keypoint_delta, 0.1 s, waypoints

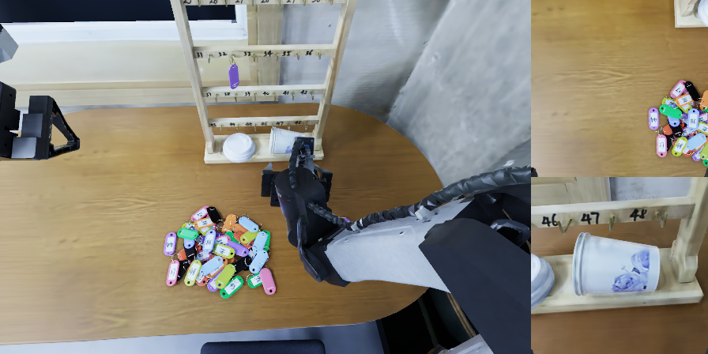R 64 462 337, -2 35 94, 100 5 0, 93. L -274 238 209, 0 89 46, 100 0 2, 93. Camera 548, 1 83 56, 100 -1 0

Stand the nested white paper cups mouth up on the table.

R497497501501494502501497500
